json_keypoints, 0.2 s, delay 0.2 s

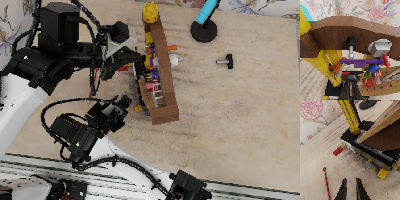R 311 128 124, 83 -21 -51, -45 -80 -40, 15. L 388 69 290, 29 -85 -43, -95 -32 -1, 4. Camera 159 1 764, 25 4 -97, 13 -99 -1
{"right": {"points": [211.4, 153.5, 185.9, 319.1, 142.2, 131.4, 303.7, 114.5, 117.6]}, "left": {"points": [352.9, 171.7, 342.0, 376.7, 65.6, 289.8, 399.1, 73.2, 289.9]}}

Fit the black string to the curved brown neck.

{"right": {"points": [211.5, 153.3, 186.2, 319.1, 142.3, 131.5, 303.7, 114.6, 117.8]}, "left": {"points": [355.4, 170.3, 342.4, 380.8, 64.6, 290.6, 399.8, 71.0, 290.8]}}
